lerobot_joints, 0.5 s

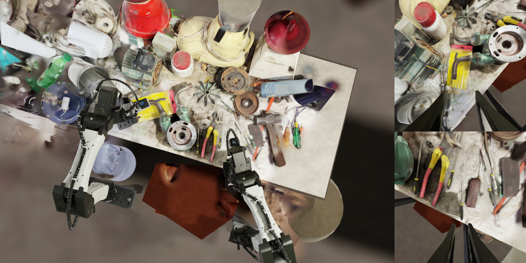R joints 35 85 53 -39 1 8, 261 -132 79, 27 17 -95, 45 -89 -3, 22. L joints 4 81 68 -53 19 52, 328 278 178, 41 -30 -86, -76 -64 -14, 50. Camera 153 -19 1449, 13 4 -99, 29 -96 0
{"right_j1.pos": 34.7, "right_j2.pos": 85.1, "right_j3.pos": 52.5, "right_j4.pos": -38.5, "right_j5.pos": 0.8, "right_j6.pos": 7.9, "right_grip.pos": 24, "left_j1.pos": 4.3, "left_j2.pos": 80.9, "left_j3.pos": 67.8, "left_j4.pos": -52.9, "left_j5.pos": 19.5, "left_j6.pos": 52.4, "left_grip.pos": 54}

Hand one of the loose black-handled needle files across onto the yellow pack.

{"right_j1.pos": 34.6, "right_j2.pos": 88.2, "right_j3.pos": 53.0, "right_j4.pos": -38.6, "right_j5.pos": 0.5, "right_j6.pos": 7.9, "right_grip.pos": 24, "left_j1.pos": 4.3, "left_j2.pos": 80.9, "left_j3.pos": 67.7, "left_j4.pos": -52.9, "left_j5.pos": 19.5, "left_j6.pos": 52.4, "left_grip.pos": 53}
